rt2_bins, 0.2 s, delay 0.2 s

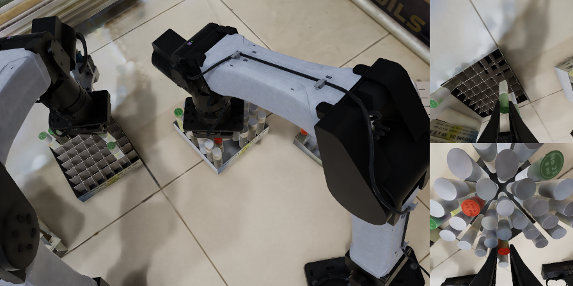R 288 -16 88, -1 -2 -100, -21 -98 2, 21. L 341 212 92, 3 -4 -100, -7 -100 4, 15. Camera 6 0 705, 40 -1 -92, -15 -99 -5

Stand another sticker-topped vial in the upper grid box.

0 128 128 128 128 128 128 229 128 128 128 127 127 128 227
